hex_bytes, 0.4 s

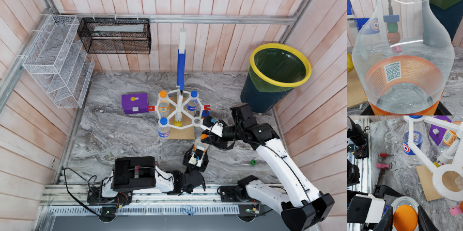R 131 716 316, -76 64 15, 23 4 97, 29. L 125 840 310, 36 10 93, 93 3 -37, 56. Camera 947, 1 86 50, 100 -1 0

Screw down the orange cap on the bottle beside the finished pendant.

8158087F6A8E7F75F5BE48047FE7FB800800800D37
